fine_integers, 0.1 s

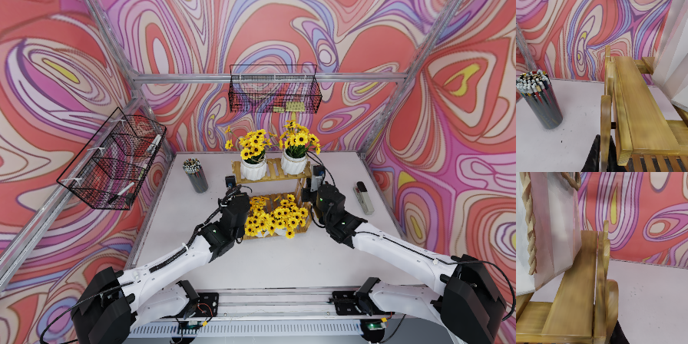R 375 -136 238, 98 7 -20, 8 -99 6, 7. L 336 150 237, 97 12 -19, 12 -99 -1, 5. Camera -50 64 794, 64 -1 -77, -1 -100 0
37507,-13625,23809,-24253,-1605,-19776,670,33602,15024,23692,-23634,-1332,-19438,477

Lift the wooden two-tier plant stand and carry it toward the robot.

37225,-13454,22135,-24147,-1553,-19400,0,33596,15027,22269,-23636,-873,-19308,0
